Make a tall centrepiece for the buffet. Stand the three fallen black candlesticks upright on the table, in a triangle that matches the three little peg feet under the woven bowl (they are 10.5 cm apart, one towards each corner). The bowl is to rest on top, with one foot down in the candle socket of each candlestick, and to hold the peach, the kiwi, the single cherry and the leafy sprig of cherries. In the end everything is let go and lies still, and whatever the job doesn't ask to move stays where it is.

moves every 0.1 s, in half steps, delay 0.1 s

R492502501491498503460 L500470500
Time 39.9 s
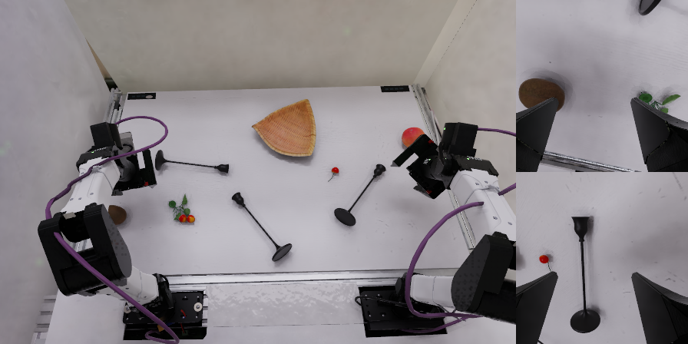C560 R598697352507580559572537441082 L409703350487591540596501529087

R481502503483496507460 L500440502504500501500
R483502503485496506464 L499440504
R478492509483494507491 L527444508501498494500
R475488506481494507494 L558458503494498487500
R472488508476494508500 L580470496489496482500
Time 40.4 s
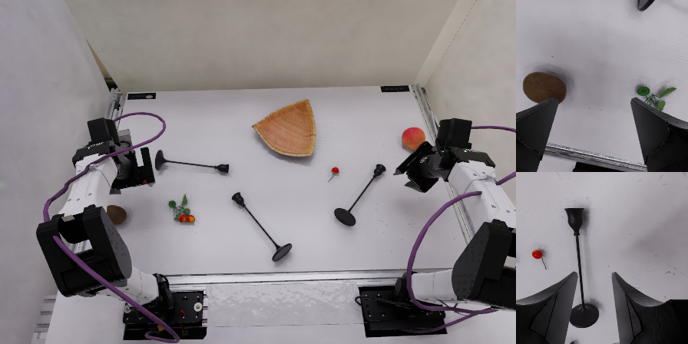C560 R596699352503588548573531439041 L412698349489592537596499530087

R467494505474492510500 L594482495485494479500
R466498497470492511500 L597494489481490477500
R462498494468492511500 L599500487480488475500
R470494495476494510500 L574496493485488479500
R466496495476494510500 L574494491487486482460
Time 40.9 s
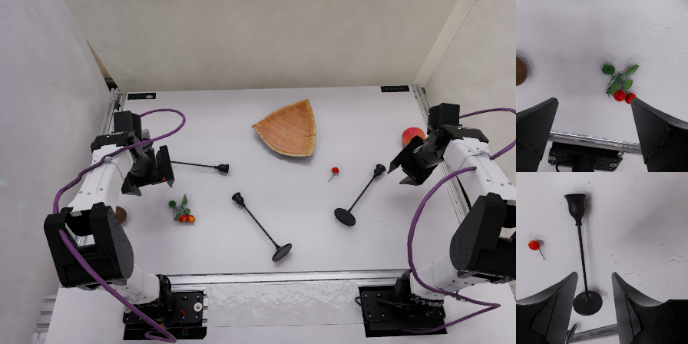C560 R592699353498594533574524437041 L428698347499597526594493532081

R465498492474494510500 L578492492485484481460
R460498498470494511500 L597494491483486481465
R466498499476496510500 L578494496486488484491
R464498494474496510500 L576494492484486483495
R465494490472496510500 L579492490482482485500
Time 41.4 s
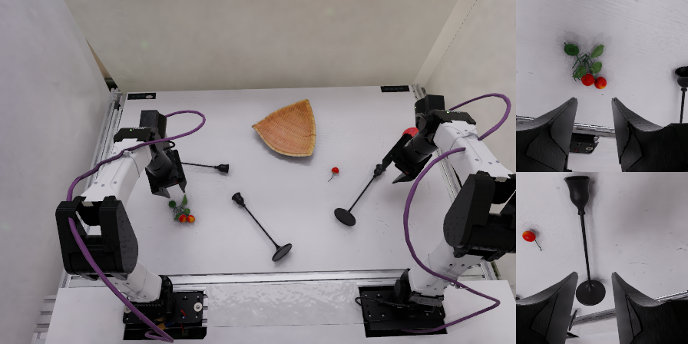C560 R587700353493598518576517437041 L442699345504599517592489539042

R459494493468494511500 L593490488480482485500
R465494492474494510500 L578490492484488485500
R464496484472496512500 L579490486482486487500
R461492480470496511500 L579488486480482489500
R456492485466494513500 L594488484478480488500
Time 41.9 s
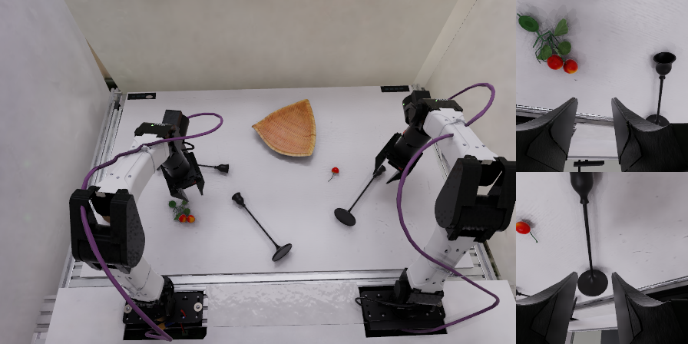C560 R583701354489599503578510438041 L455700343509599507588489546042

R462492486472496510500 L579488486481486489500
R463496480474496510500 L578488482481484491500
R466498472474498508500 L578484482479482491500
R463500476474498508500 L592484480477480492500
R468500483480498509500 L578486482481486493500
